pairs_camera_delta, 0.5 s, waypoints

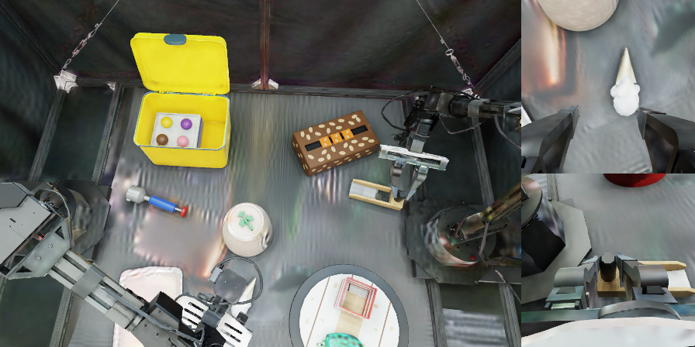R 341 50 845, -18 93 31, -95 -25 21, 20. L -75 288 750, 18 2 98, 89 43 -17, 61. Camera 871, 0 -37 -93

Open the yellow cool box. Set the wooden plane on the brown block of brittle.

R: position x=-3 y=-3 z=+1 rotation rx=+0.6 ry=+0.2 rz=+0.3 grip=-15 | L: position x=-3 y=+10 z=-2 rotation rx=-0.5 ry=-0.2 rz=+0.4 grip=+1
